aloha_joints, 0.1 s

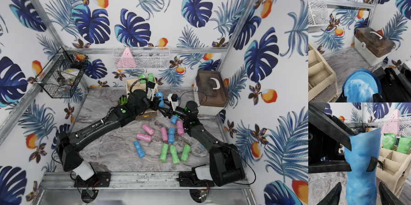R joints 13 78 44 37 -49 2, 352 -96 284, 47 88 1, 88 -47 -3, 61. L joints -49 96 89 -8 -5 -13, 362 -89 336, 69 -66 -29, -64 -75 20, 26. Camera -116 -58 886, 62 0 -78, 0 -100 0
[-0.859, 1.680, 1.551, -0.145, -0.086, -0.234, 0.28, 0.224, 1.366, 0.760, 0.637, -0.855, 0.042, 0.65]

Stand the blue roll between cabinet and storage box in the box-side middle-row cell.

[-0.836, 1.686, 1.587, -0.151, -0.054, -0.224, 0.00, 0.129, 1.239, 0.697, 0.560, -0.902, 0.023, 0.66]
